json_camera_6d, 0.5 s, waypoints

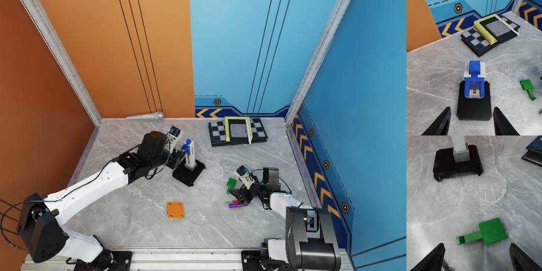R 147 223 900, -63 1 78, 65 -55 53, 75. L -101 62 814, 44 -13 89, 83 42 -35, 50. Camera 896, 0 -64 -77
{"right": {"position": [0.147, 0.223, 0.900], "rotation": [-0.431, -0.836, -0.338, 0.645, -0.548, 0.532], "gripper": 0.075}, "left": {"position": [-0.101, 0.062, 0.814], "rotation": [0.329, -0.897, -0.296, 0.834, 0.423, -0.354], "gripper": 0.050}}

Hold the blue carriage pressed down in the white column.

{"right": {"position": [0.151, 0.203, 0.894], "rotation": [-0.202, -0.952, -0.229, 0.939, -0.255, 0.231], "gripper": 0.061}, "left": {"position": [-0.101, 0.062, 0.814], "rotation": [0.329, -0.897, -0.296, 0.834, 0.423, -0.354], "gripper": 0.050}}
